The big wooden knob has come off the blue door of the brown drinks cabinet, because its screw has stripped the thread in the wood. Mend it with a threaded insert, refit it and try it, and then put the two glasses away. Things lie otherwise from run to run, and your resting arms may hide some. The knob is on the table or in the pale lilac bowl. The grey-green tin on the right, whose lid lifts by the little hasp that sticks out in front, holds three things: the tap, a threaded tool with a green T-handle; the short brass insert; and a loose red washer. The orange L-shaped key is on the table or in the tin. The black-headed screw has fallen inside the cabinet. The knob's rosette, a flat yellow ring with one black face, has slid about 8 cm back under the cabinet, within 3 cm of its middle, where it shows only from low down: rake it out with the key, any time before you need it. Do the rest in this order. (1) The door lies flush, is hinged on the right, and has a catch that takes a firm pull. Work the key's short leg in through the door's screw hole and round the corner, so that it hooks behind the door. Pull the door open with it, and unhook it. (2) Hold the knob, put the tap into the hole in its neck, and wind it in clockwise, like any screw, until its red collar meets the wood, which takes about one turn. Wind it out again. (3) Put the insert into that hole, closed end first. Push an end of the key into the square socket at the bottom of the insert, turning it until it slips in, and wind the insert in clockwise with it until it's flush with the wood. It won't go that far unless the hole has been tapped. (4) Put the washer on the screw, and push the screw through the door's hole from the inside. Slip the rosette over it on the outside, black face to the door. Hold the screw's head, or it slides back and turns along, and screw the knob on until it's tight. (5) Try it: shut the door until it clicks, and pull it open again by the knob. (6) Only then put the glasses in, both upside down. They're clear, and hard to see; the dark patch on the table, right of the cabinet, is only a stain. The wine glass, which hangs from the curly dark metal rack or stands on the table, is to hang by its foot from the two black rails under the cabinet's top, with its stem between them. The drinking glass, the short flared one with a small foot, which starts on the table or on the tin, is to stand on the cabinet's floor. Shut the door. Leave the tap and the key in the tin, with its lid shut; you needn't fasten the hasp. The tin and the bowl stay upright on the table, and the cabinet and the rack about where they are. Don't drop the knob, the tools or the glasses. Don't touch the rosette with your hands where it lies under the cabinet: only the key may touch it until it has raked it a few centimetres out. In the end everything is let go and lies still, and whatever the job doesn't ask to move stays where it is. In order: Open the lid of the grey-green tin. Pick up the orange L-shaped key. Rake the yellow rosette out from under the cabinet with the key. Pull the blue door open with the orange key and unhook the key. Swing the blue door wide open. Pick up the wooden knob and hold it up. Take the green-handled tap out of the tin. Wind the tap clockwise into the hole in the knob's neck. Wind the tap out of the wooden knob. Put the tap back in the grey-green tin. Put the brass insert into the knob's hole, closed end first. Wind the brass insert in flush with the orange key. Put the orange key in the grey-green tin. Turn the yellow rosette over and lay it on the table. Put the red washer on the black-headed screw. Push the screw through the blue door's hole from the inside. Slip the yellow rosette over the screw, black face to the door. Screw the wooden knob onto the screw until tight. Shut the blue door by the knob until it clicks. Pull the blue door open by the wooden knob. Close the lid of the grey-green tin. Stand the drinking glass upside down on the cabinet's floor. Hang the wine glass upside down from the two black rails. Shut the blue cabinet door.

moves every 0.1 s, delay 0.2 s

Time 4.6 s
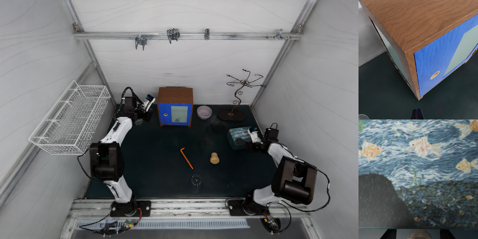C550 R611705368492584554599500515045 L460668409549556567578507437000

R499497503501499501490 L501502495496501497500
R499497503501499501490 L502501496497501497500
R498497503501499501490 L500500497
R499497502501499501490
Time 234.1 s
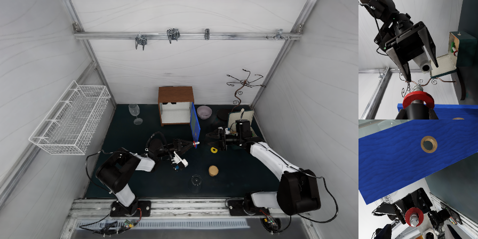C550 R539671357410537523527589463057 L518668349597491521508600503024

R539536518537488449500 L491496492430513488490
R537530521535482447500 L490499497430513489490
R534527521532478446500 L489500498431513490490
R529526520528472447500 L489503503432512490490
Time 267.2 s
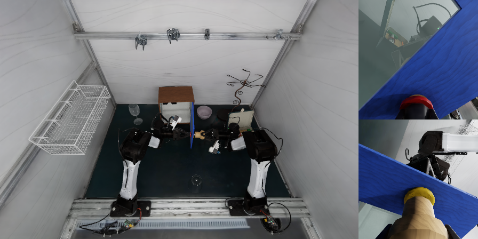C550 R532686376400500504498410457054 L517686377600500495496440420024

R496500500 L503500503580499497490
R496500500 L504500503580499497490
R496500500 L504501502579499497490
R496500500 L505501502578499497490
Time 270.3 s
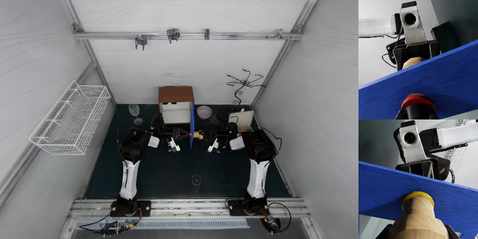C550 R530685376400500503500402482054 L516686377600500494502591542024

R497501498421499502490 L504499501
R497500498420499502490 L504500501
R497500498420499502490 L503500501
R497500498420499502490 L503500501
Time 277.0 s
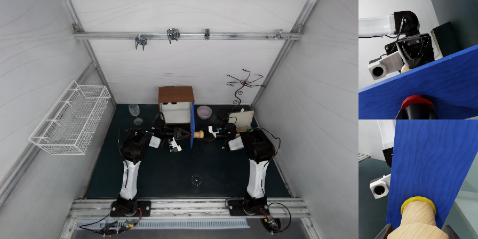C550 R528686377400499505505485599055 L518686376600500495502591542024

R499498497432499502490
R499498497433499502490
R499498498438499501490
R499499498442499501490
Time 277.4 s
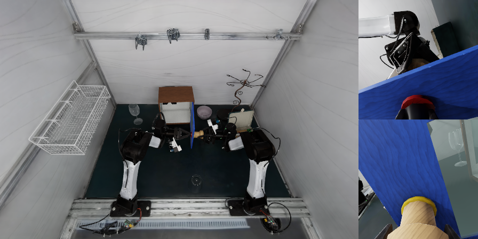C550 R528686376400499505504543590055 L518686376600500495502591542024

R499499498455499501490
R499499498468500501490
R499499498480500501490
R499499498489500500490
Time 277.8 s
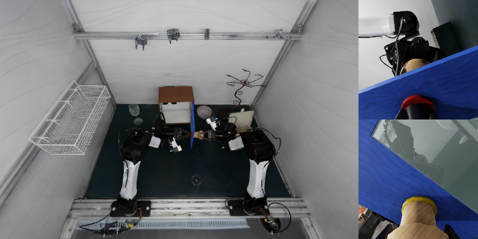C550 R528686376400499505502581558055 L518686376600500495502591542024

R500499498494500500490
R500499498496500500490
R500499498497500500490
hold
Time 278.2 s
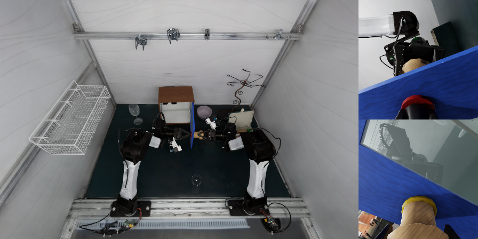C550 R528686376400499505502587549055 L518686376600500495502591542024

hold
hold
hold
hold
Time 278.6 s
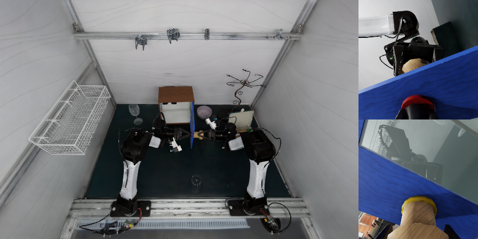C550 R528686376400500505502588547055 L518686376600500495502591542024

hold
R500499498488499501490
R500498498475499501490
R500498498462499501490
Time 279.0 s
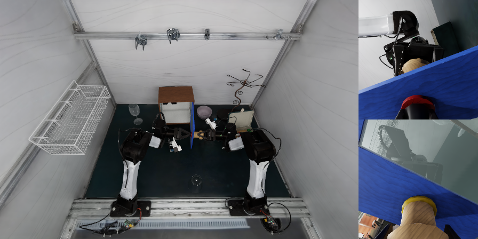C550 R528686376400500505502589546055 L518686376600500495502591542024

R501499498453499501490
R501499498459498501490
R501499498465498501490
R502499498475498501490
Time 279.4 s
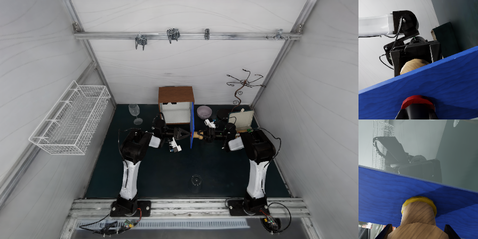C550 R527686376400500506501598519055 L518686376600500494502591542024

R502499498481498501490
R502499498484498500490
R502499498486498500490
R502499498486498500490
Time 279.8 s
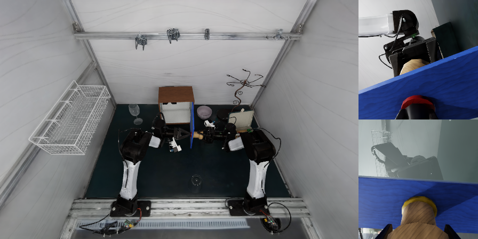C550 R527686376400500507500600506055 L518686376600500494502591542024

R502499498486498500490
R502499498487498500490
R502500498488498500490
R502500498489498500490
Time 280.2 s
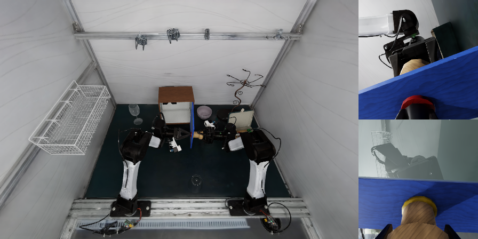C550 R527686376400500507500600503055 L518686376600500494502591542024

R501500498491498500490
R501500498492498500490
R501499499494499500490
R501500499
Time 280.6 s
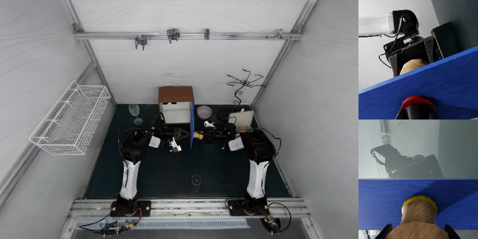C550 R527686376400500506500600497055 L518686376600500494502591542024

R501500500
R501500501505500500490
R501500501506500500490
R501500501506500500490
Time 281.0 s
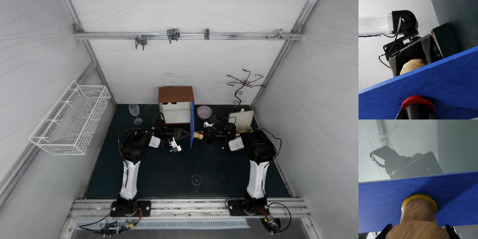C550 R527686375400500505499599488054 L518686376600500494502591542024

R501499501499500500490
R501499501492500501490
R501499501484500501490
R501499502479500501490
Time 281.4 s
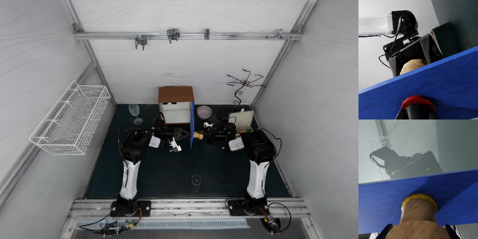C550 R527686375400500505500599483054 L518686376600500494502591542024

R501500502482500501490
R501501502483500501490
R501501502486500500490
R501502502488500500490
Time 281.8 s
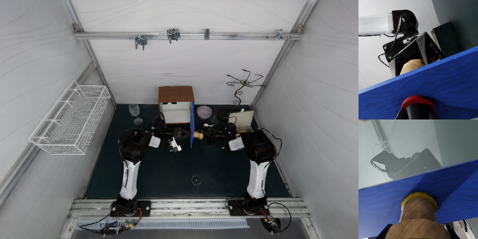C550 R527685375400500504499596471054 L518686376600500495502591541024

R501502502489500500490 L500502500
R501502502489501500490
R501502502490501500490
R501502502490501500490
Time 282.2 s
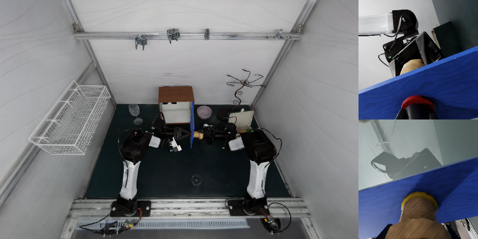C550 R527685375400500504499595469054 L518685376600500495502591541024

R501502502490501500490
R501502502490501500490
R501502502490501500490
R500502502490501500490
R500502502490501500490
R501502502490501500490
R501502502490501500490
R500502502491501500490 L500501500501500500528
R500502502491501500490 L500501500501500500528
R500502502491501500490 L498499496500501500523
R500502502491501500490 L497498492498502500500
R500502502491501500490 L483500494492500501500
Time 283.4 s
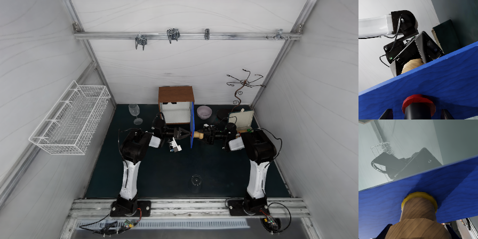C550 R528685375400500504499595468054 L518685376600500495503589546050

R499502502491501500490 L469503496487499502500
R499502502491501500490 L455499505474492502500
R499502502491501500490 L449490511464486502500
R499502502491501500490 L452473522450478499500
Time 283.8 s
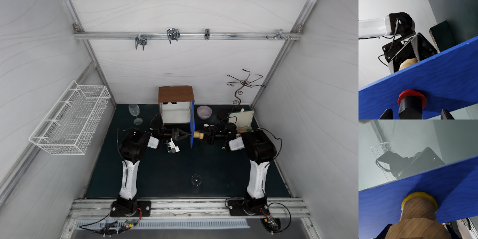C550 R528685375400500504499595468054 L513688377600501497501590544050

R499502502491501500490 L457461532440471497500
R499502502492501500490 L462456538434466493500
R499502502492501500490 L465460538431463490500
R499502502492501500490 L468463539431461486500
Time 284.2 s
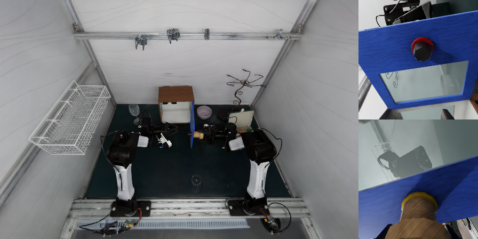C550 R528685375400500504499595468054 L497680385598503519495599510050

R499502502492501500490 L470465539431460483500
R492499509498515501490 L470465538434457479460
R484496517505528501490 L469465536437455476460
R470498524503542501490 L469475536440451474469
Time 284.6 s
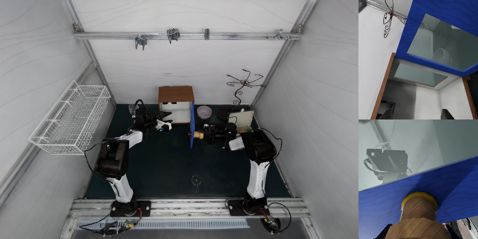C550 R528685375400500504498595467054 L489665398586513549510590458041

R460498532503551501490 L468483536441449472490
R455502538503554499490 L470484533447446470500
R454508544503555498490 L471484531452444468500
R456510549503556496490 L473492531459444467500
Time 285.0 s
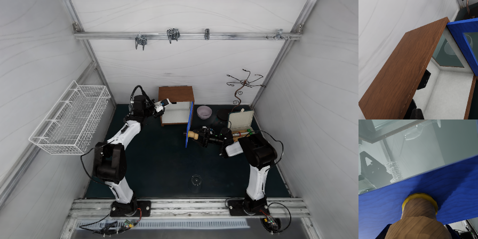C550 R518685375405500530490593466054 L480652412562528573550558436000

R459512552502557495490 L475500529465443466500
R461514555502557493490 L485518521474455471500
R467518556502557492490 L494529513482467475500
R473519555502555491490 L496532504489479482500
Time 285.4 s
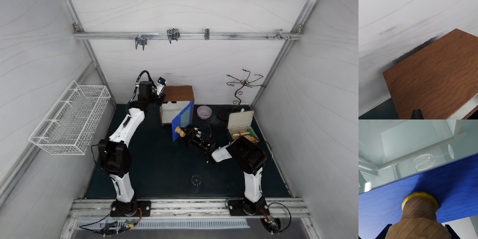C550 R498683382424501565476593471054 L475642424532540586588522457000

R477520552501552490490 L496525501494486487500
R483519547501546490490 L497521501498491490500
R486518542500542490490 L500516502500494491500
R492518533500533490490 L501511501501495492500
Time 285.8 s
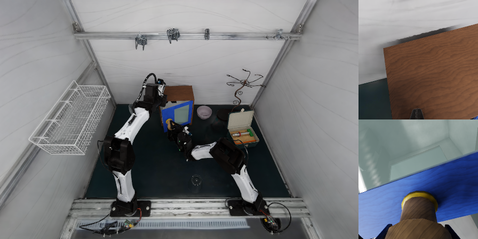C550 R483683397460501592467593484054 L474652425520548585596507473000

R495517526501526491490 L500513498498496494500
R498516519501518492490 L500513496496496495500
R498514517502513492490 L500513494495496495500
R499510512502508493490 L500513494495496495500
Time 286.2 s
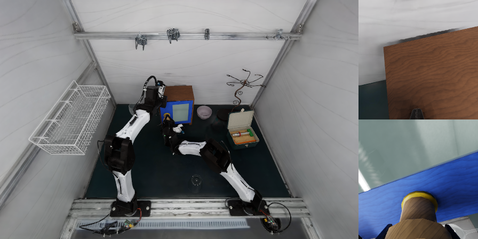C550 R478684409487502599464593493054 L474654427520544588597506475000

R500505510503505494490 L500513494495497495500
R501506507503504494490 L500513493494497495500
R501506506504503494490 L500513493494497495500
R501506505504503494490 L500513493494497496500
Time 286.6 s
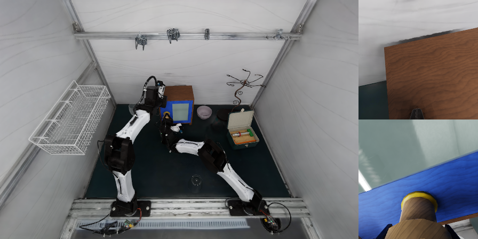C550 R477684412493503600464593495054 L474654427520543588597505476000

R501506505504503494490 L500513493494498498500
R501505505504503494490 L500512494494499499500
R501505506504503494490 L500512495495500500500
R501504506505502494490 L500510496496500501500
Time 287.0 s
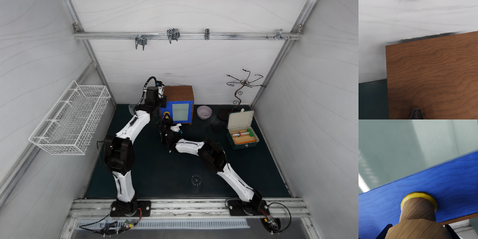C550 R477684412494504600464593494054 L474654427519543588598501478000

R501503506505502494490 L500509497496501501500
R500503506505502494490 L500509498497501501500
R501502507505502494490 L500508499497501501500
R501501507506502493490 L500508500
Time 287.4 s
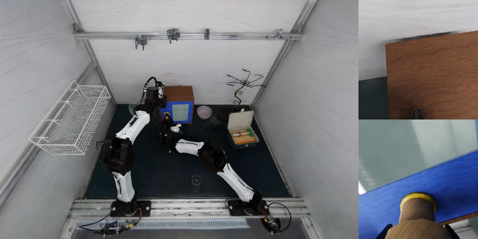C550 R477685412494505600463593493054 L474654426519544588598500479000

R501500507506502493490 L500507501
R501500507506502493490 L500506501
R501500507506502493490 L500506501
R501500507506502493490 L500506501
R501500507506502493490 L500506501
R501500507506502493490 L500506501
R501500507506502493490 L500506501
R501500507506502493490 L500506501
R501500507506502493490 L500505501
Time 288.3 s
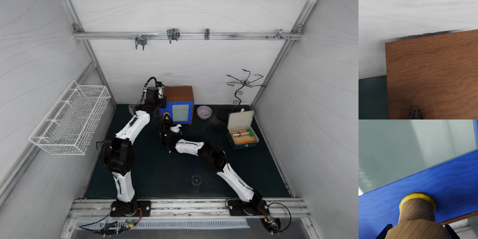C550 R477685411494505600463593493054 L474655426519545587598500478000

R501500507506502493490 L500505501
R501499507506502493490 L500505501
R501499507506502493490 L500505501
R501500507506502493490 L500505501
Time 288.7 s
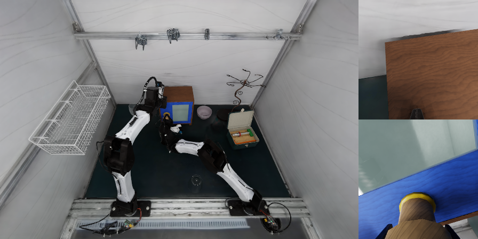C550 R477685411494505600463593493054 L474655426519545587598500478000

R501500507506502493490 L500505501
R501499507506502493490 L500505501
R501500504506502493490 L499508501
R501500501506503493490 L498511502
R500500501506503493490 L499511502
R501500502506503493490 L500511501
R501500502506503493490 L501511501
R501500502506503493490 L501511501
R502494496508500495490 L501511501
R503487490509497497490 L501511501
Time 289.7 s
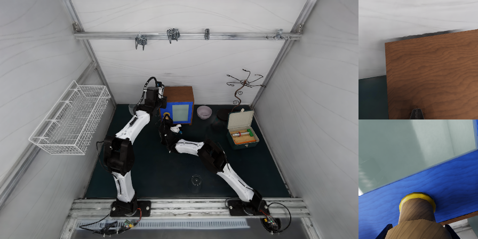C550 R477686411494505600463593493054 L474655426519545587598501478000

R503488486509494496490 L500510501
R504488483508495496490 L500511501
R503488482508494496490 L500510500
R503488482509494496490 L501510500
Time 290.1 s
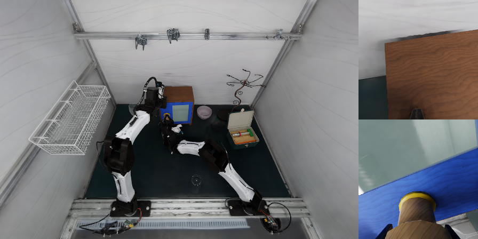C550 R477686410486504599463592491054 L474655426519545587598501478000

R504487471510486497490 L500510499
R506486460511479498490 L500510499
R512486447512469498490 L500510499
R515485439513464498490 L500510499
